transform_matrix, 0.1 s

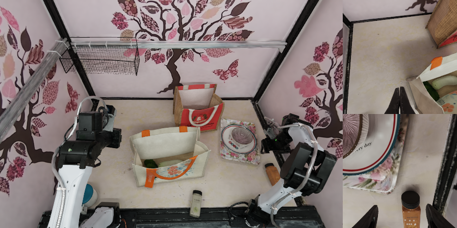R 280 -456 98, 4 2 -100, -2 -100 -2, 68. L 265 276 308, 71 -12 -70, -17 -99 0, 0. Camera -124 68 896, 64 -3 -77, -2 -100 2
right matrix: 0.999 -0.019 0.043 0.280 -0.020 -1.000 0.020 -0.456 0.043 -0.021 -0.999 0.098; gripper: 0.068
left matrix: 0.687 -0.166 0.707 0.265 -0.117 -0.986 -0.118 0.276 0.717 -0.001 -0.697 0.308; gripper: 0.000

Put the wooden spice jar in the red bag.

right matrix: 0.994 0.014 -0.107 0.255 0.011 -1.000 -0.023 -0.466 -0.107 0.021 -0.994 0.099
left matrix: 0.687 -0.167 0.707 0.265 -0.117 -0.986 -0.119 0.276 0.717 -0.001 -0.697 0.308
